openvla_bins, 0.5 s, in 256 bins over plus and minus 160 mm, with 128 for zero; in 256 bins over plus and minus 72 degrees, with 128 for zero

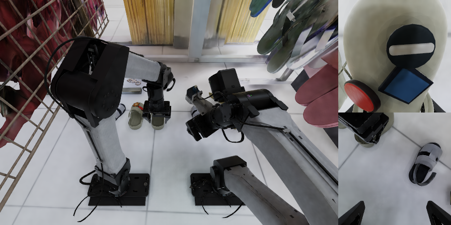R 106 42 519, -25 23 94, 82 -46 33, 87. L -49 35 648, 0 68 73, 100 3 -2, 67. Camera 561, -1 -61 -79

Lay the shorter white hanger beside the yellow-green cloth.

128 128 128 128 128 128 236 124 98 98 129 125 127 183
